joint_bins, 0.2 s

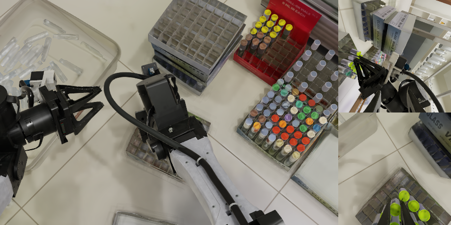R joints 36 100 66 -25 3 6, 350 36 94, 45 28 -85, 50 -86 -1, 13. L joints 15 65 29 13 60 -88, 313 144 211, 66 -72 -19, 35 8 93, 35. Camera 52 -58 970, 33 7 -94, 22 -98 0

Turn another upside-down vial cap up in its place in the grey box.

128 130 130 126 128 128 0 128 128 128 128 128 128 99
